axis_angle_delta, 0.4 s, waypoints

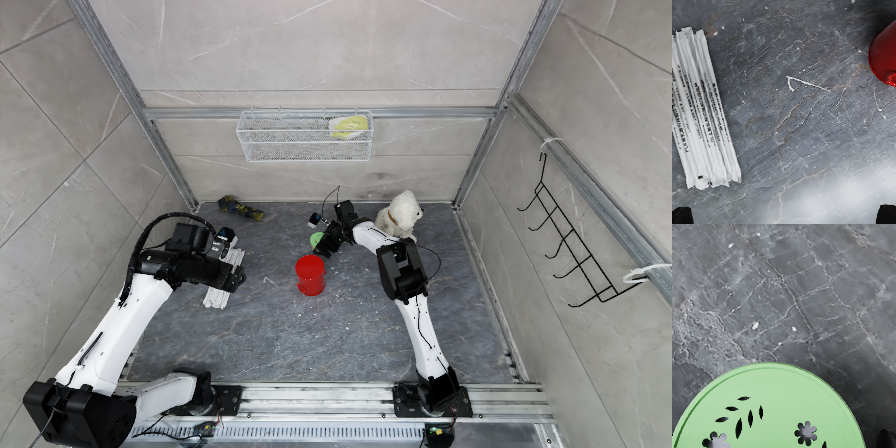R 512 6 34, 26 64 -73, 91 -41 -3, 93. L 272 249 209, 43 -16 -89, -34 -94 0, 94. Camera -121 -57 886, 65 1 -76, 0 -100 -1

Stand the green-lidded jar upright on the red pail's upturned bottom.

right position: 0.2 0.5 0.1; rotation: -0.14 -0.52 -0.84 1.7; gripper: 9.4
left position: 0.0 0.0 0.0; gripper: 9.4
